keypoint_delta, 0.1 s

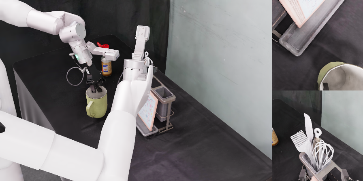R 40 696 1032, 17 49 86, 98 0 -19, 60. L -135 824 1066, 38 91 -14, -36 0 -93, 8. Camera 931, 1 61 79, 100 -1 0

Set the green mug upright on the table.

R503510516496500500505500498 L500500500493500481508500519
